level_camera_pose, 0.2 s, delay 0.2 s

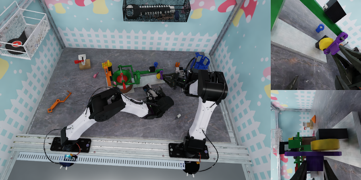R 192 777 617, -87 16 48, 16 99 -4, 25. L 135 783 522, 8 27 96, 75 -65 12, 53. Camera 845, 1 83 56, 100 -1 0
R548694404413516548516599496025 L534696380508527596575435512053

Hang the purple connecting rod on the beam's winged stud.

R547695403412507547505600495000 L534696380508527596575435512054
